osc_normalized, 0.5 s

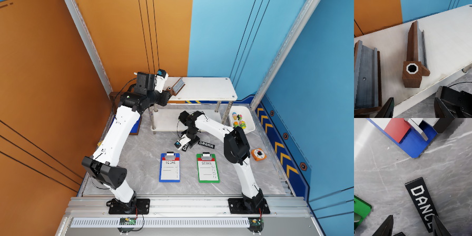R 336 -9 52, -6 10 -99, 78 63 2, 49. L 418 125 391, 76 -41 -51, -48 -88 0, 50. Camera -143 75 863, 65 -1 -76, -1 -100 1

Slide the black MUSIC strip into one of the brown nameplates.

[0.089, 0.011, 0.000, -0.008, -0.018, 0.282, -0.05, 0.002, 0.003, 0.002, 0.000, 0.000, 0.000, -0.04]
